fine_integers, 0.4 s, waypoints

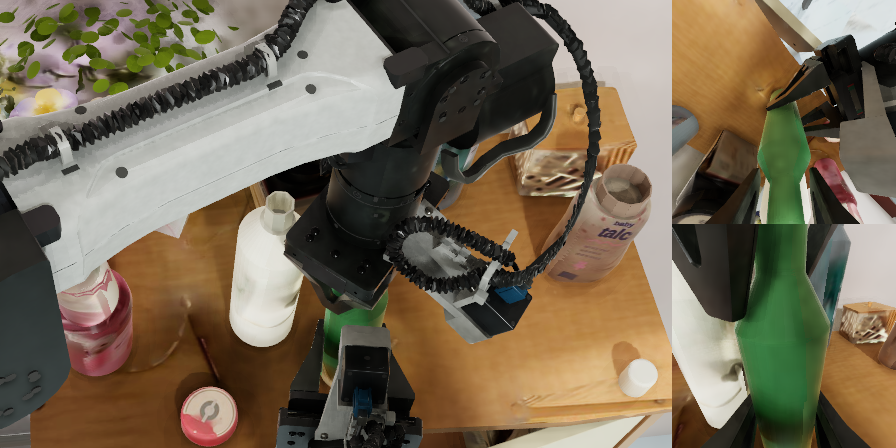R 313 42 64, 97 25 -3, 25 -97 -1, 43. L 320 51 148, -3 3 -100, -96 27 4, 41. Camera -9 13 759, 51 9 -85, 29 -95 8
31337,4176,6411,-21152,-2576,-20502,4273,31956,5116,14757,18868,-24999,-708,4105

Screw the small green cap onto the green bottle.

31661,4485,7011,-21071,-2921,-20402,2736,31500,4557,22157,22843,-19833,2447,4142
